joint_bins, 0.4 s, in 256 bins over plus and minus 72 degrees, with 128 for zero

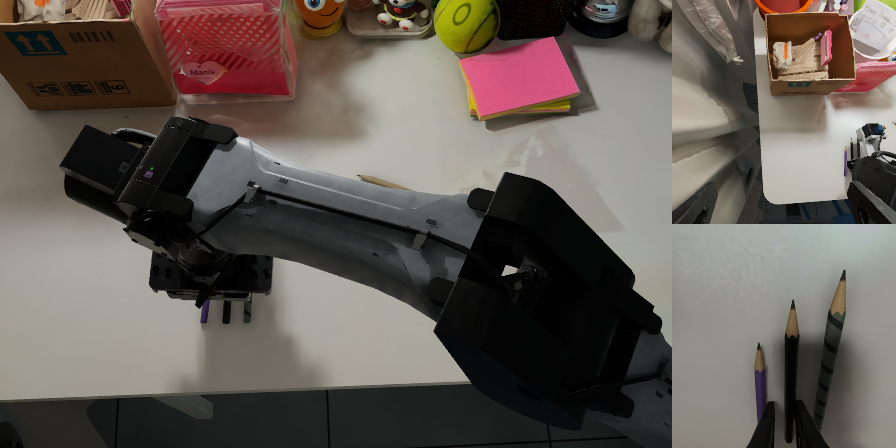R joints 66 143 124 -67 -3 66, 199 149 14, -2 9 -100, -1 -100 -9, 17. L joints 13 76 98 -84 7 12, 273 352 308, 47 -2 -88, -2 -100 1, 95. Camera 0 -5 709, 35 6 -93, 2 -100 -6

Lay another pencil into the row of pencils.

126 123 129 121 129 113 57 128 128 128 128 128 128 255
